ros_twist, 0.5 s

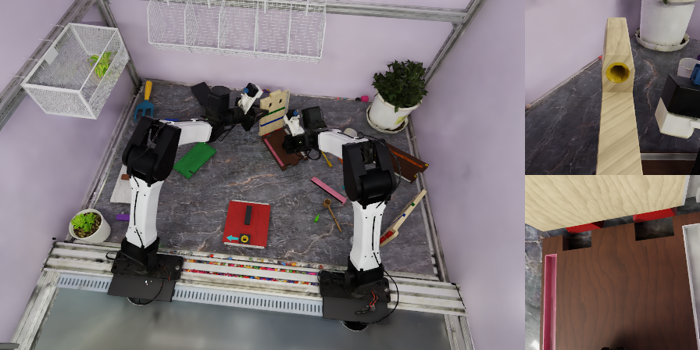R 472 -75 28, 37 51 -78, 49 -81 -31, 0. L 527 15 143, 54 -80 -26, -83 -56 0, 12. Camera -160 -30 888, 50 3 -87, 10 -100 2

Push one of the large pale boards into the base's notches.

right_twist: {linear: {x: 0.001, y: -0.001, z: 0.000}, angular: {x: 0.00, y: 0.00, z: 0.00}}
right_gripper: {position: 0.000}
left_twist: {linear: {x: -0.003, y: -0.002, z: 0.002}, angular: {x: 0.00, y: -0.01, z: 0.00}}
left_gripper: {position: 0.000}
